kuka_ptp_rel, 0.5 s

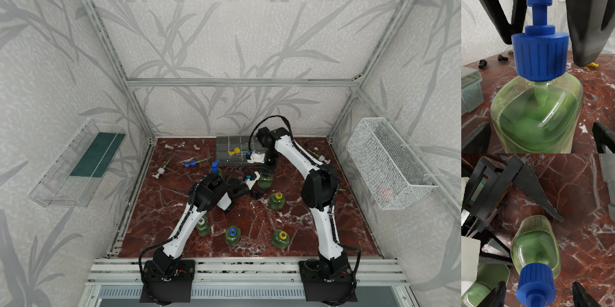R joints 26 131 125 -83 1 -40, 401 -111 120, 2 0 -100, 92 -40 2, 58. L joints -39 145 64 80 26 2, 395 -100 39, 43 -90 -3, -90 -43 0, 92. Camera -115 56 886, 64 1 -77, 1 -100 -1

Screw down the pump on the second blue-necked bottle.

R: PTP_REL {A1 -0.01, A2 0.04, A3 -0.01, A4 0.06, A5 0.00, A6 -0.01}
R: GRIP(58.2)
L: PTP_REL {A1 0.00, A2 0.00, A3 0.00, A4 -0.11, A5 0.00, A6 0.08}
L: GRIP(92.0)
